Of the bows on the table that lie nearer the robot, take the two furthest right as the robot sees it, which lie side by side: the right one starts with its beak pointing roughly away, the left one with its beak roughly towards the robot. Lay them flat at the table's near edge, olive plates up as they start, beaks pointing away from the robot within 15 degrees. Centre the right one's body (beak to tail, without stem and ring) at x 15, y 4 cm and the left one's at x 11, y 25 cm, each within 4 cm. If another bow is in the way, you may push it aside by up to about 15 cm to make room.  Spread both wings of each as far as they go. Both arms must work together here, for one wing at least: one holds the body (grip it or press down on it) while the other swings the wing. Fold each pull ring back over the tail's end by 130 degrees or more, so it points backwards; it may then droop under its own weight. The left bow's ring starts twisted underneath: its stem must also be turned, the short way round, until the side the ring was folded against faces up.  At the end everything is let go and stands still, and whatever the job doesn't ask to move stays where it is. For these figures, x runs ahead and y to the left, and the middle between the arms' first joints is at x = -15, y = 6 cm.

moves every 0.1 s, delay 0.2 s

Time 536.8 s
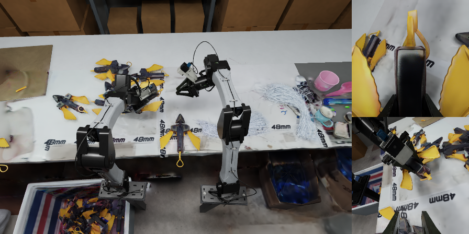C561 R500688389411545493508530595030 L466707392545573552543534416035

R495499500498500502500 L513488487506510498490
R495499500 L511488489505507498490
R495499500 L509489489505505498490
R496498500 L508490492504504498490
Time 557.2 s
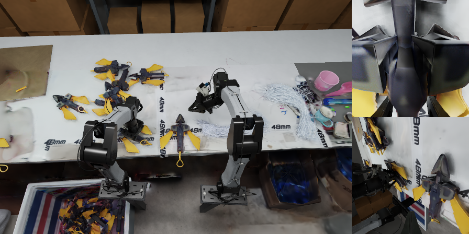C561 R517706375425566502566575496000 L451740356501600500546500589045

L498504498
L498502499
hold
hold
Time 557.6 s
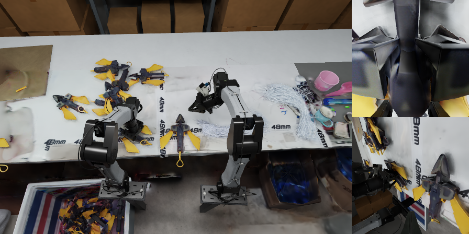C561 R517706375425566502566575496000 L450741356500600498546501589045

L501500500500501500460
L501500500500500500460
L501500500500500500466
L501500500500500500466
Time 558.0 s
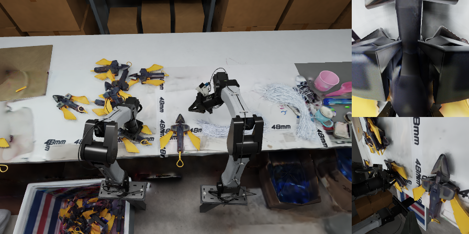C561 R517706375425566502566575496000 L450742355500600498546502589035

L501500500500500500466
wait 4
L503489494500503500490
L505478487500506500490
L507476483501516500490
L510478484504526499490
L508486486503533499490
L505491486502536499490
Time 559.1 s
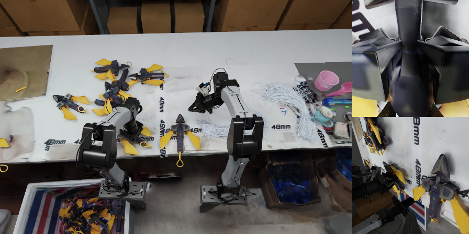C561 R517706375425566502566575496000 L451738351500600496553503585035

R480507496500500501500 L503493493502538499490
R460514491500500502500 L502494497502540499490
R444519483496500502500 L501495500502540499490
R439521478493501502500 L500495500502541499490
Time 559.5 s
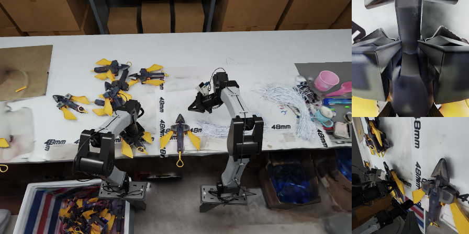C561 R515707376424565505565576499000 L452736348500600497577502563035

R442522480492503501500 L500496500501540500490
R444523480491504501500 L499496501501540500490
R444523481491504500500 L497500503502537500490
R444525481491504500500 L496505504502534500490
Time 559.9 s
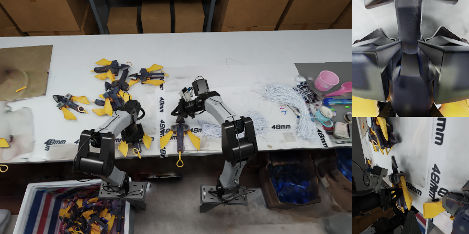C561 R494713372422562504562578504000 L452737348500600497595501530035

R445530482491505499500 L497513503501524500490
R446538483489505497500 L497520501500514500490
R466537487488505495500 L496515499499507500490
R486529493490505495500 L497506498499503500490
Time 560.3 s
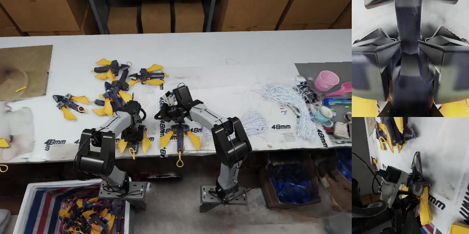C561 R474715368418557505557582506000 L452740349500600499600500500035

R496518499494504496500 L497502499
R499515501497503497500 L497502499
R499515500497502497500 L497502499
R499515499497501497500 L497502499
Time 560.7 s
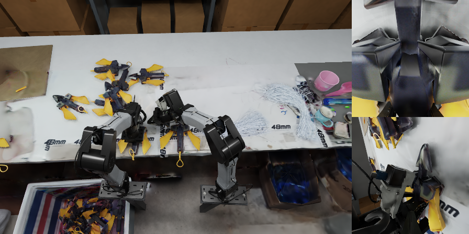C561 R467720365419559503559581499000 L452742348500600498600500496035

R500514499497501497500 L497502499
R500510499 L497502499
R500504500 L497502499
L497502499
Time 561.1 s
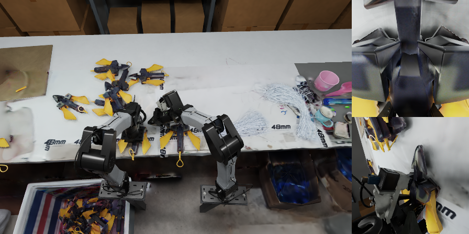C561 R468723366420560503560580496000 L452742348500600498600500495035

L498502499
L498502499
L498502499
L498502499
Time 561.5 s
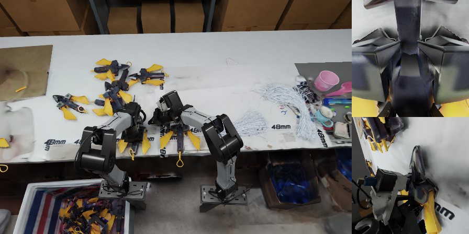C561 R468723366421561503561579496000 L452742348500600498600499495035

R493512497 L498502499
R485524496 L498502499
R482531494 L498501499
R484531493 L498502499
R490518497 L498502499
R492514499 L498502499
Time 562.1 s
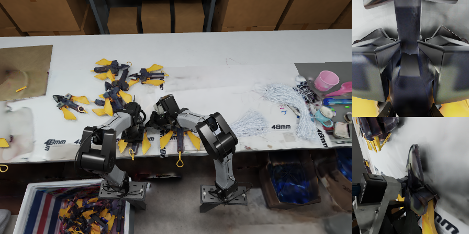C561 R463730365421561502561580497000 L452742348500600498600499495035

R493513500 L498502499
R495512498 L498502499
R500517495 L498502499
R503520494 L498502499
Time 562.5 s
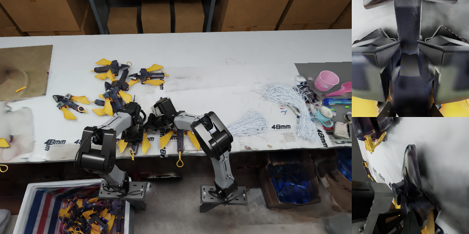C561 R460734365420559503559580497000 L452742348500600498600499495035

R505522493498501497500 L498502499
R506525492497501497500 L498502499
R507528491496501496500 L498501499
R508530490495501495500 L498502499
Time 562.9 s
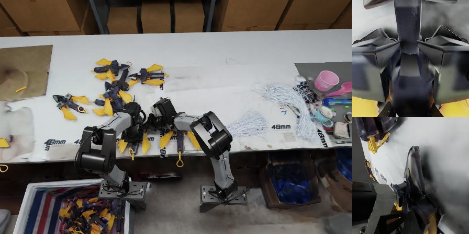C561 R459734365418557505557582499000 L452742348500600498600499495035

R509533490495500494500 L498501499
R509532490495500493500 L498502499
R510532490494501493500 L498501499
R510532490494501493500 L498501499
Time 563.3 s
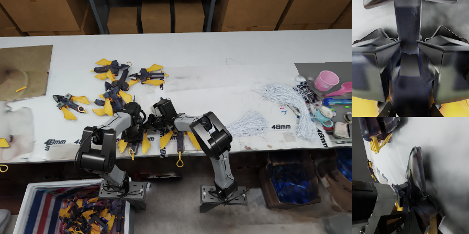C561 R459734365417555505555583500000 L452742348500600498600499495035

R510532490494501493500 L498502499
R510532490494501493500 L498502499
R510532490494501493500 L498501499
R510532490494501493500 L498502499
R510532490494501493500 L498502499
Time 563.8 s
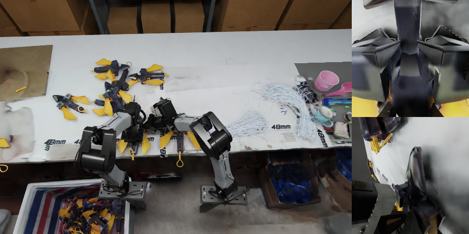C561 R459734365417555505555583501000 L452742348500600498600499495035

R510532490494501493500 L498501499500499501540
R510532490494501493500 L498502499500499501540
R510531490494501493500 L498501499500500500540
R510531490494501492500 L500498501500500500520
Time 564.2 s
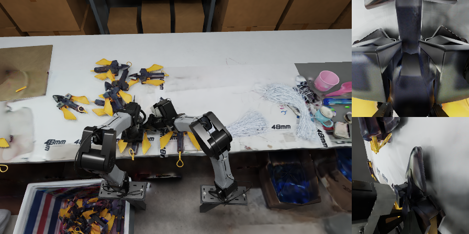C561 R459734365417555506555583501000 L451742348500600498600500495058

R510531490494501492500 L500498502501500500514
R510531490494501492500 L500499504501500500509
R510530491495501493500 L500500506502500500506
R510530491495501493500 L500500506502500500506
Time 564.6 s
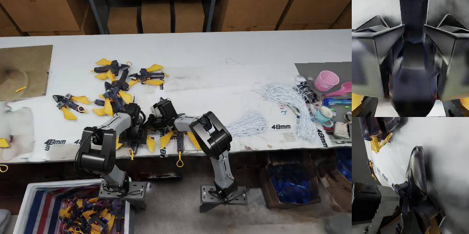C561 R459734365416555505555584501000 L451742347500600496600500496087

R510531490494501492500 L500500506502500500505
R510531490494501492500 L500500506502500500505
R510531490494501492500 L500500506502500500505
R510530491495501493500 L500500506502500500505
R510530491495501493500 L500500506502500500505
R510531490494501492500 L500500506502500500505
R510531490494501492500 L500500506502500500505
R510531490494501492500 L500500506502500500505
R510530491495501493500 L500500506502500500505
R510530491495501493500 L500500506502500500465
R510531490494501492500 L500500506502500500465
R510531490494501492500 L500499503501500500482
R510531490494501492500 L501498502
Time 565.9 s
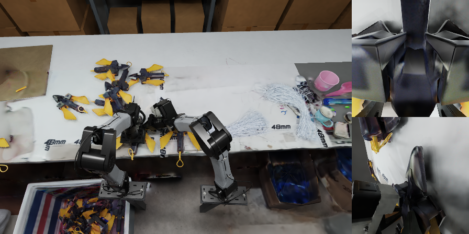C561 R459734365416555505555584501000 L451743348500600497600500496062

R510530491495501493500 L501498502
R510530491495501493500 L501498502
R510531490494501492500 L501488494
R510531490494501492500 L501478486
R510531490494501492500 L501467478498500500500
R510530491495501493500 L502462475495501499500
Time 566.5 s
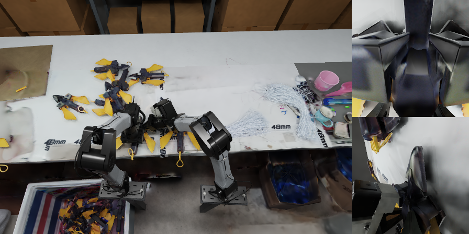C561 R459734365416555505555584501000 L451742347500600496600500496053

R510530491495501493500 L504461476492500499500
R510531490494501492500 L505458482493500499500
R510531490494501492500 L506470493
R510531490494501492500 L507482503503500498500
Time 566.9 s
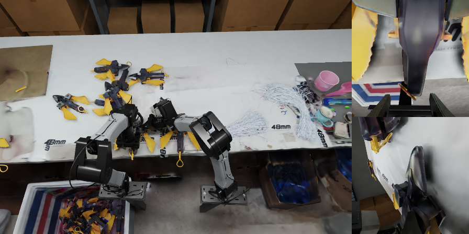C561 R459734365416555505555584501000 L449731334498598483600502496053

R510530491495501493500 L507490505504500498500
R510530491495501493500 L507491504503500498500
R510531490494501492500 L507491504503500498500
R510531490494501492500 L507491504503500498500
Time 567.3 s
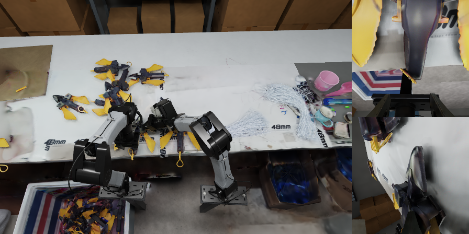C561 R459734365416555505555584501000 L449727333497598481600502496053

R510531490494501492500 L506493503503500498500
R510530491495501493500 L504496501
R510530491495501493500 L502498500
R510531490494501492500
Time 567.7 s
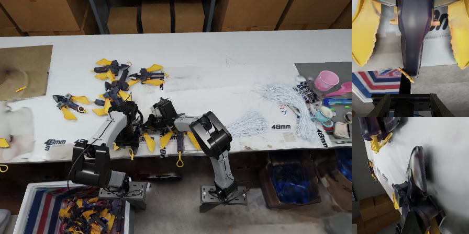C561 R459734365416555505555584501000 L450725334498599483600501495053

R510531490494501492500
R510531490494501492500
R510530491495501493500
R510530491495501493500 L496504500507500500460
R510531490494501492500 L492507500513500500460
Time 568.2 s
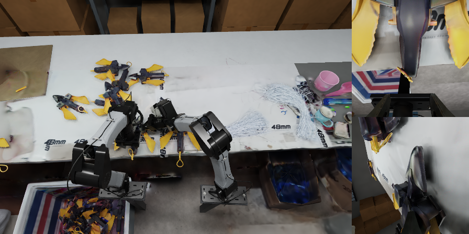C561 R459734365416555505555584501000 L450725334499599483600500496053

R510531490494501492500 L487511495517501500470
R510531490494501492500 L484516490515501501487
R510530491495501493500 L483520490513501501500
R510530491495501493500 L485521491511502502500
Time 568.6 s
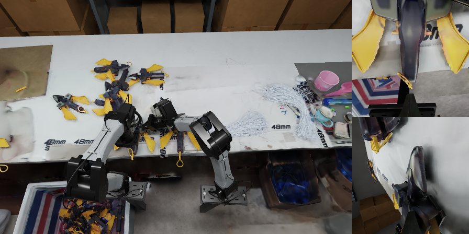C561 R459734365416555505555584501000 L450725336502600502600498496001

R510531490494501492500 L488519490505502503500
R510531490494501492500 L490519491501502503500
R510531490494501492500 L491519493498501503500
R510530491495501493500 L492520492497500503500
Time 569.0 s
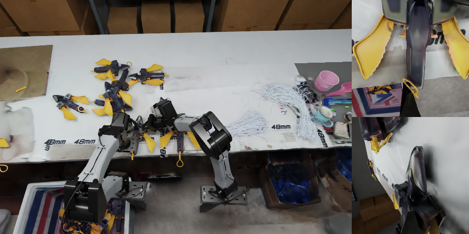C561 R459734365416555505555584501000 L447728335504598518600497494000

R510530491495501493500 L493520492496500503500
R510531490494501492500 L492521492496500503500
R510531490494501492500 L492519492496500503500
R510531490494501492500 L492517491495500503500
